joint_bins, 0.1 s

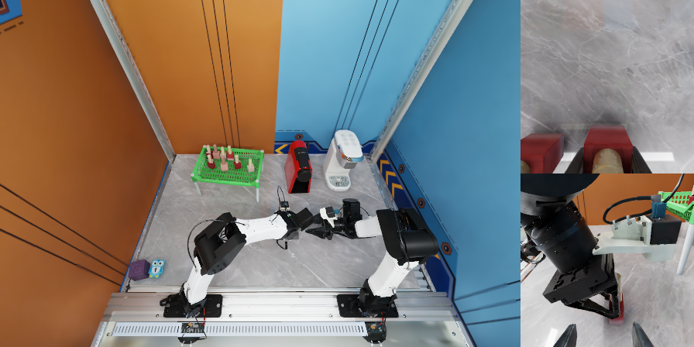R joints 4 103 32 26 -84 -43, 264 -121 97, 1 100 -8, 100 -1 -3, 43. L joints -59 115 80 -39 -21 -56, 272 -28 35, 43 -1 -90, -1 -100 1, 33. Camera -124 66 892, 64 0 -77, 0 -100 -1

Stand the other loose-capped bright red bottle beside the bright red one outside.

128 128 128 128 128 128 112 128 128 129 127 128 128 0
